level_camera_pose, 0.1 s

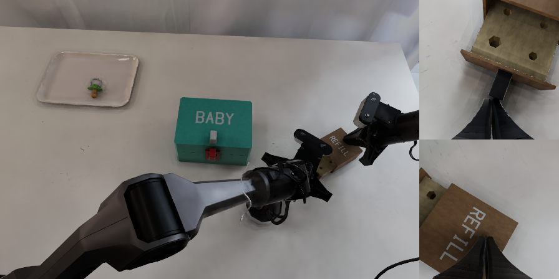R 342 637 367, -43 86 28, 52 -1 85, 0. L 213 677 291, 31 86 40, 79 0 -61, 0. Camera 693, 0 87 50, 100 -1 0
R586659342457586528552499585000 L553669323531586540579500439000

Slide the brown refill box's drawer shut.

R585661341458587527553499585000 L558668326543581540568500427000
